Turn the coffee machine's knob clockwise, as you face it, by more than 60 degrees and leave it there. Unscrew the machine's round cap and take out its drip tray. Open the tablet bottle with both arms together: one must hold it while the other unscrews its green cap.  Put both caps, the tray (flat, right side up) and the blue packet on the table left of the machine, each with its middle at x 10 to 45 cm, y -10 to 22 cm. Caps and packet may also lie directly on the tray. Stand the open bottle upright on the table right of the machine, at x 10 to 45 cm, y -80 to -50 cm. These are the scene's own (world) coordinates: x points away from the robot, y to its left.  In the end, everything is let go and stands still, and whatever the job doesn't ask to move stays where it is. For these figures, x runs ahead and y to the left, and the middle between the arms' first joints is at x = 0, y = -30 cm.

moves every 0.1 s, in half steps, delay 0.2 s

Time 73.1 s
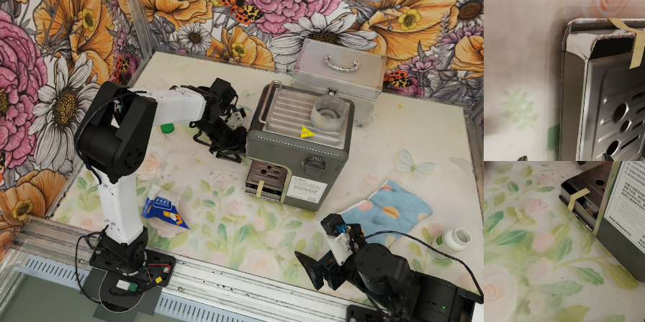C557 R539663304449555566579500561096 L505682368557581486578441479046

R501494504 L505502482493502496500
R499494504 L505502482493504496500
R499494504 L505502482493504496500
R502494506 L503502482493502498500
R502496506 L502504485493502498500
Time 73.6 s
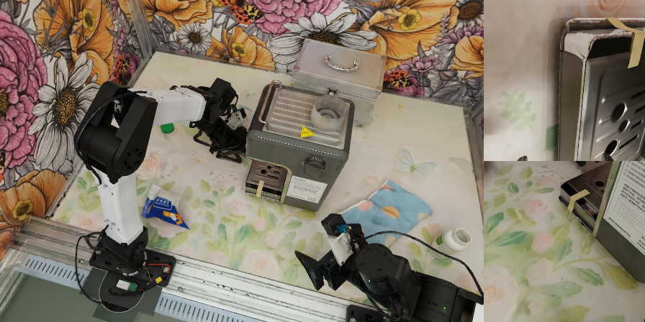C557 R539663304449555567579500561096 L506682368558580485577440479046

R499494504 L502504485493502498500
R499494504 L502504485493502498500
R499494504 L502504485494502500500
R502494506 L500504485494502500500
R500494506 L516512481494502500500
R499496504 L529518477494502500500
R499494504 L533526478
R499494504 L528530482
